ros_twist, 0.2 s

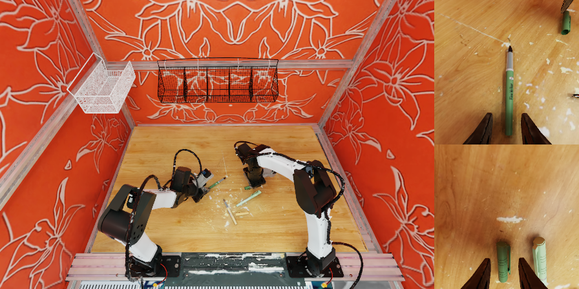R 333 -108 29, 4 -9 -100, -94 -34 -1, 32. L 318 115 27, 46 -60 -65, -80 -60 -1, 33. Camera -131 54 877, 64 1 -77, 0 -100 -1

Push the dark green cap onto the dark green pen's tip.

right_twist: {linear: {x: 0.003, y: 0.003, z: -0.026}, angular: {x: 0.00, y: 0.00, z: 0.00}}
right_gripper: {position: 0.033}
left_twist: {linear: {x: -0.003, y: 0.002, z: -0.027}, angular: {x: 0.00, y: 0.00, z: 0.00}}
left_gripper: {position: 0.033}
